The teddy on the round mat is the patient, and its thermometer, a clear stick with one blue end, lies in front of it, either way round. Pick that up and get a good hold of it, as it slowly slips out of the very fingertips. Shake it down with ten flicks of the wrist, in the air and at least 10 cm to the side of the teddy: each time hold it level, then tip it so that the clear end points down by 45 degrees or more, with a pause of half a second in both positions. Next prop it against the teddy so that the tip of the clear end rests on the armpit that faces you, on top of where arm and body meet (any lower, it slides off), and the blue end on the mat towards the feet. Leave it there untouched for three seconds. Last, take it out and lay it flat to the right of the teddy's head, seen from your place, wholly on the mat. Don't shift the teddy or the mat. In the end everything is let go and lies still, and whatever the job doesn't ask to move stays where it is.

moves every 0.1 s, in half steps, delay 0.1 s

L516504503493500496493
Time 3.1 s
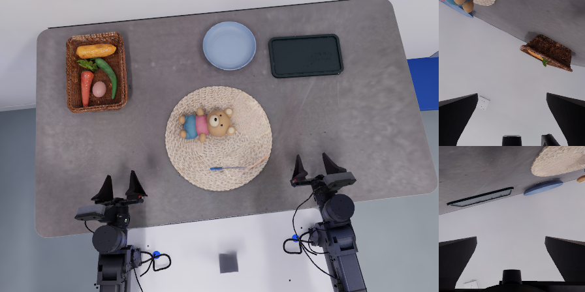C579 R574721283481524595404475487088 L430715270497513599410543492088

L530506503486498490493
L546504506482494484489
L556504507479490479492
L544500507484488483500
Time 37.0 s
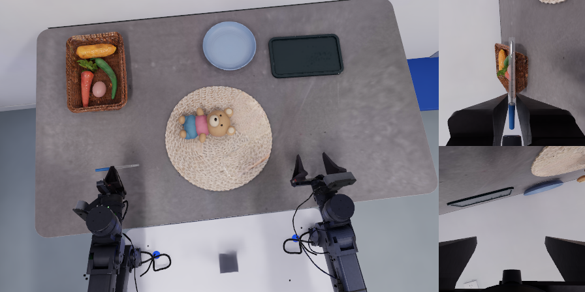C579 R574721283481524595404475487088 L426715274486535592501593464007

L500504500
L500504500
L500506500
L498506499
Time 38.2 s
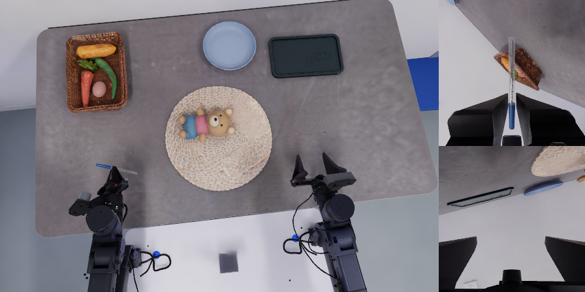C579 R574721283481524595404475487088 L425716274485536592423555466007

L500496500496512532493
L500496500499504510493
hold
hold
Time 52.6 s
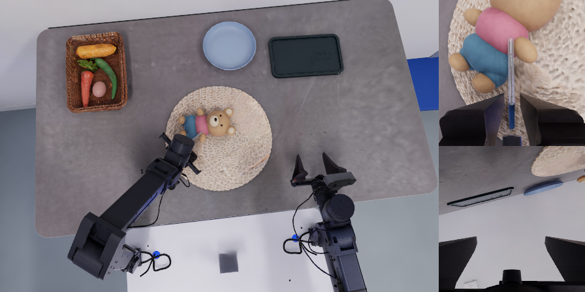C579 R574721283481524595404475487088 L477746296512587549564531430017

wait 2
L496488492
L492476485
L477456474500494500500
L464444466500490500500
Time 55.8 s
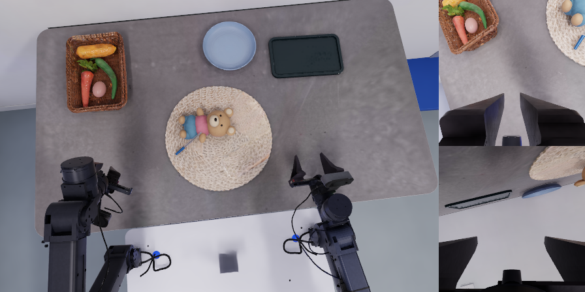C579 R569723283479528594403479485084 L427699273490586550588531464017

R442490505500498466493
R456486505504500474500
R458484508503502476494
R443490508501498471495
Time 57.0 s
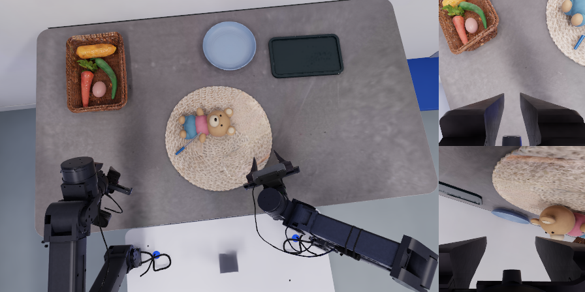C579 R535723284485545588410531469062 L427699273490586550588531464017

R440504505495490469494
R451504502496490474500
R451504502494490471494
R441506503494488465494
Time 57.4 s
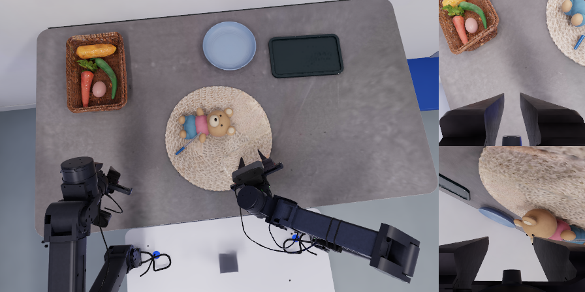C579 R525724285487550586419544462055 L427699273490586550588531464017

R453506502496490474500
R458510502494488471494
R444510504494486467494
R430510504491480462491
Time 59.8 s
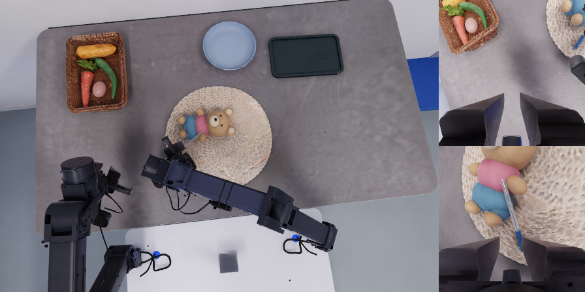C579 R474737291503583555548547426028 L427699273490586550588531464017

R499526502487474475500
R502524501488478479500
R504526499487480481500
R504524499489482482500
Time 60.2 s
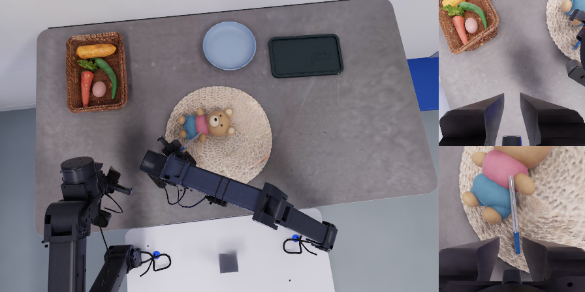C579 R473739292504586551562537431028 L427699273490586550588531464017

R504520499491488487500
R508518496494494492500
R506514495495498494500
R503514497
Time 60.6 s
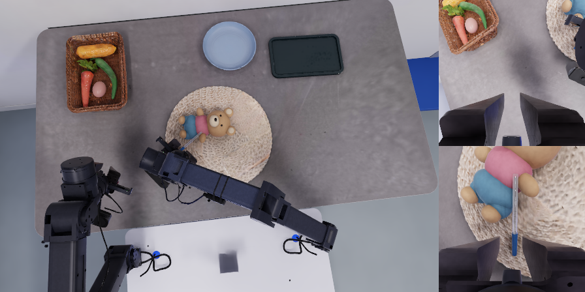C579 R473740292506587549567533434028 L427699273490586550588531464017

R503510497
R505514497
R505512497
R503506499
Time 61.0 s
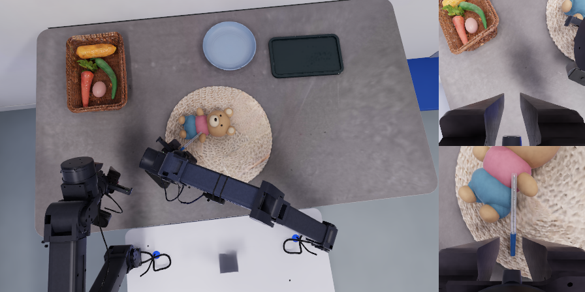C579 R473741292507587548568531433028 L427699273490586550588531464017

hold
hold
hold
R500512506
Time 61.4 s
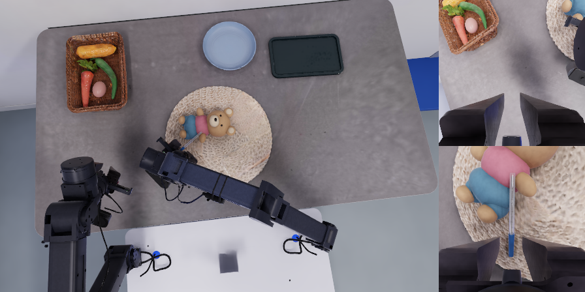C579 R474741292507587548568531433028 L427699273490586550588531464017

R499520510
R499518510
R500516508
R500514508
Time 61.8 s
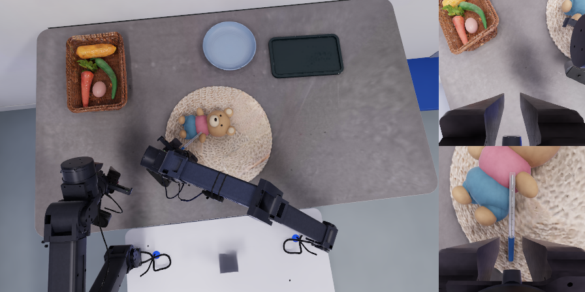C579 R474744293507587548568531433028 L427699273490586550588531464017

R500516508
R500514506
R500512506
R500514508
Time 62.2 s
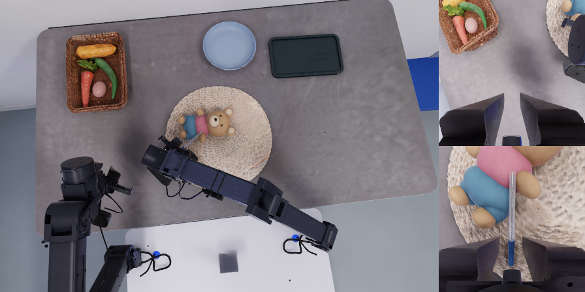C579 R474746294507588548568531433028 L427699273490586550588531464017

R500512506
R499508502
hold
hold
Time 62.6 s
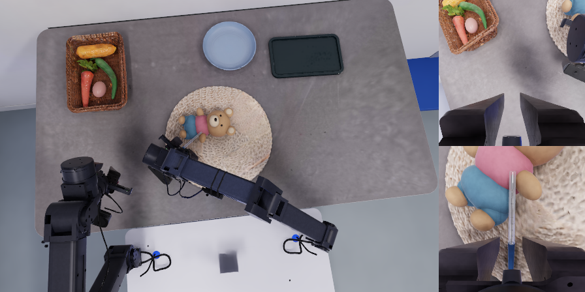C579 R474748295507588548568531433028 L427699273490586550588531464017

hold
R498502499499500502472
R500500500500500500472
R500500500500500500485
R500498500502500501493
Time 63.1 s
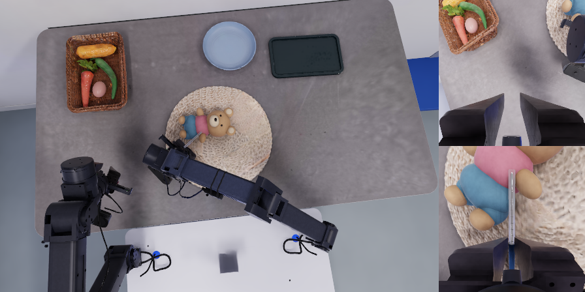C579 R474748295507588548568531433007 L427699273490586550588531464017

R500498500500500500493
R500498500500500500493
R501486496
R502474492
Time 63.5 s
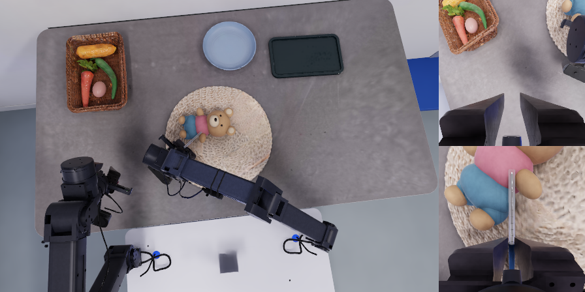C579 R474748295507588548568531433007 L427699273490586550588531464017

R509454484496494499493
R515436479492488500493
R538420485484476497493
R560418489480468492493
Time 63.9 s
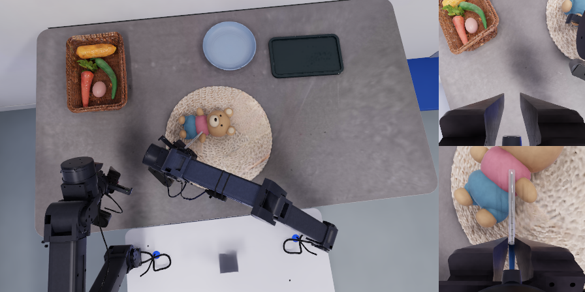C579 R477738292505590543573527437007 L427699273490586550588531464017

R572436503480468492493
R572454510483472493493
R569468509485474495493
R546476506489480496493
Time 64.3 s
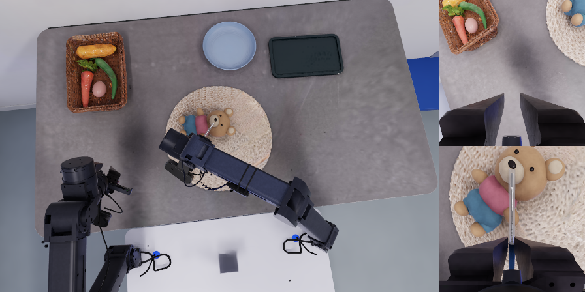C579 R489729293503594534583517446007 L427699273490586550588531464017

R547480510490480499493
R559486514488478498493
R571482522485476500493
R549484517491480501493
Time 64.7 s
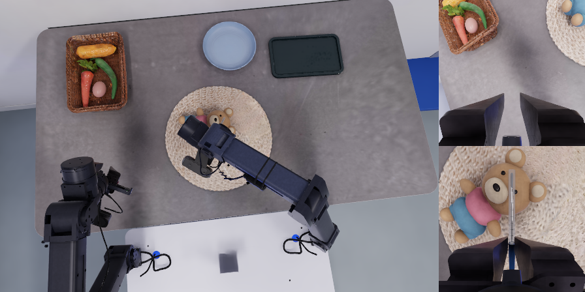C579 R501725297500597526589512456007 L427699273490586550588531464017

R548494513489478501493
R556500515487476500493
R570498524487474500493
R551496518491480501493
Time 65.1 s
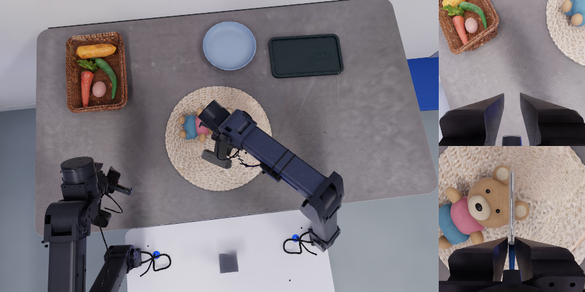C579 R513725301497598519594509467007 L427699273490586550588531464017

R545504512491478501493
R552514516489474503493
R566520524487474502493
R547512519491480503493
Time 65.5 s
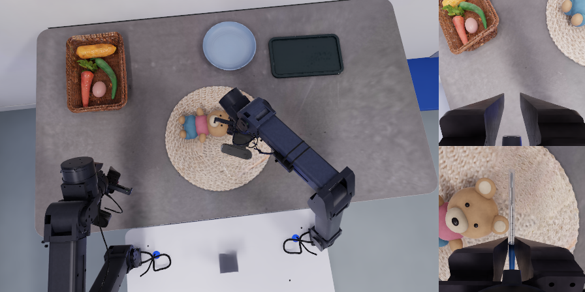C579 R523728306494599511597508478007 L427699273490586550588531464017

R534526511491476503493
R532546512488472505493
R541554517486472504493
R526558512486470506493
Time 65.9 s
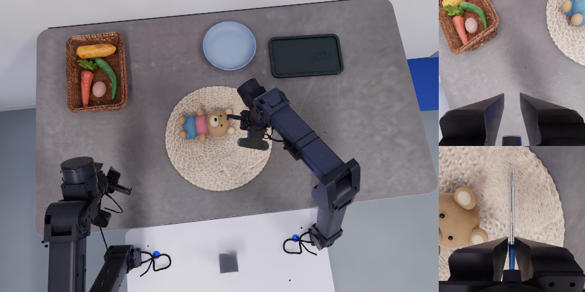C579 R531735309491600504599509491007 L427699273490586550588531464017

R510554503486470506493
R501550498487472507493
R501528498492482504493
R499520497494488505493
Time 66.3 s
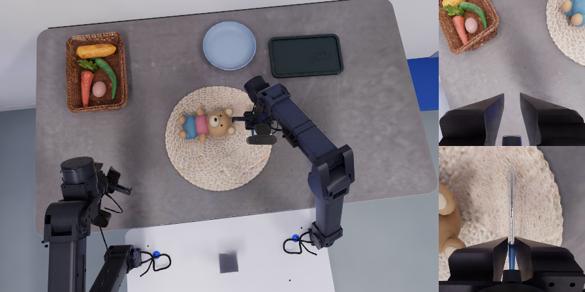C579 R532744310487599495599513507007 L427699273490586550588531464017

R495520496495490503493
R495524496493490502493
R497520497495490503493
R497514495495492503493
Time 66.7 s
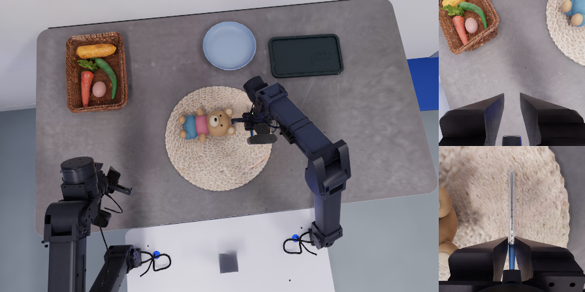C579 R531748310486599492598515512007 L427699273490586550588531464017

R499514496
R500516494
R497516495
R498512493
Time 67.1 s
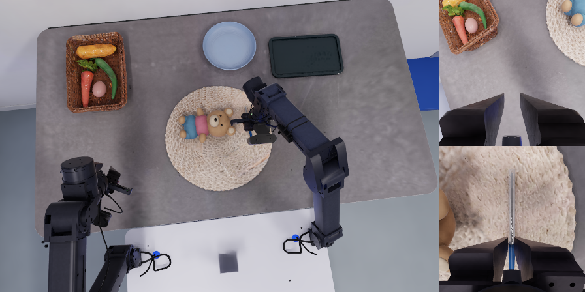C579 R530750311485599491598516514007 L427699273490586550588531464017

R500508494
R500504492
R500502492
R500502492
R500502492
R500502492
R500502492
R500502494
R500502494
R502502494
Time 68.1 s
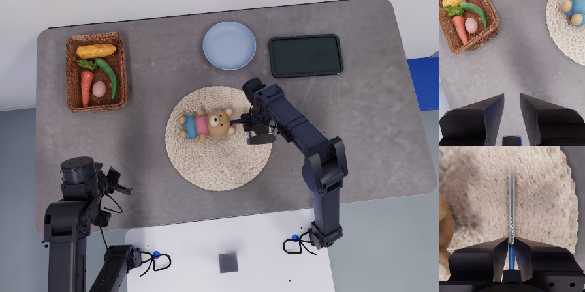C579 R530751310485598491598516514007 L427699273490586550588531464017

R501502496
R503502497
R503502497
hold
hold
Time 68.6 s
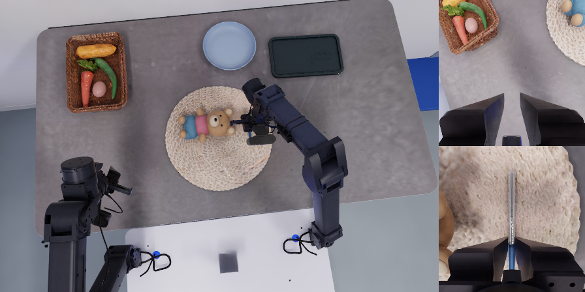C579 R530751310485598490598516514007 L427699273490586550588531464017

hold
R502502501501500498515
R502502501501500498515
R504502501501500498512
R510504503
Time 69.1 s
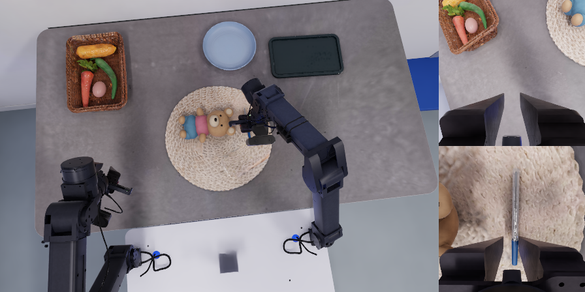C579 R529751309484598490597518514020 L427699273490586550588531464017

R510504503
R510504503
R510504503
R513488504
R517474505
